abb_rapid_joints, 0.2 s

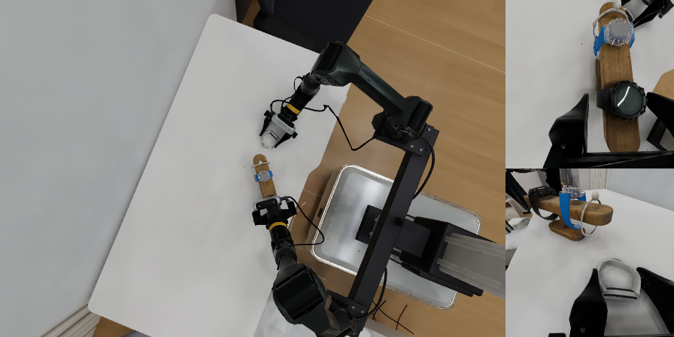R joints -6 158 -64 -78 -64 0, 351 -149 16, 25 85 -46, 96 -29 -1, 64. L joints -33 125 -35 20 -30 -3, 257 71 77, 28 -45 -85, -79 -62 6, 92. Camera 343 37 1107, 2 -5 -100, -92 -38 0
T_ROB_R: MoveAbsJ [-6.2,158.2,-63.9,-78.5,-63.9,-0.4], vmax, fine, tool0;
T_ROB_R: g_MoveTo 64.2;
T_ROB_L: MoveAbsJ [-33.4,124.5,-34.6,20.2,-29.9,-2.7], vmax, fine, tool0;
T_ROB_L: g_MoveTo 92.0;

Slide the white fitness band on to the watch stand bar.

T_ROB_R: g_MoveTo 23.1;
T_ROB_L: MoveAbsJ [-30.6,111.3,-29.4,28.8,-24.0,-9.7], vmax, fine, tool0;
T_ROB_L: g_MoveTo 93.0;
